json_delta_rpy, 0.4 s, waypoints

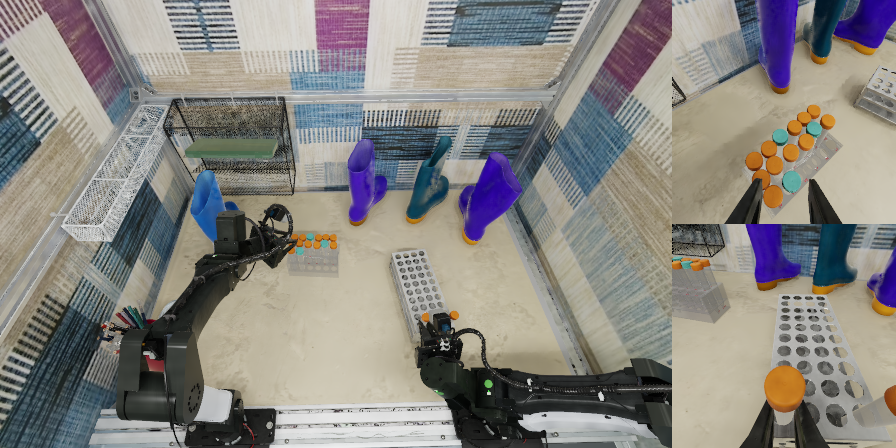R 192 -155 105, 94 14 -32, 16 -99 2, 14. L 397 181 191, 62 -62 -49, -70 -71 1, 31. Camera -114 60 889, 62 0 -78, -2 -100 -1

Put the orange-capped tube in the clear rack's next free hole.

{"right": {"position": {"x": -5.4, "y": 11.0, "z": 111.1}, "rotation": {"roll": -1.1, "pitch": 0.3, "yaw": 13.6}, "grip": 0.09}, "left": {"position": {"x": -43.8, "y": -66.2, "z": 55.2}, "rotation": {"roll": 0.7, "pitch": 1.2, "yaw": 1.7}, "grip": 0.33}}
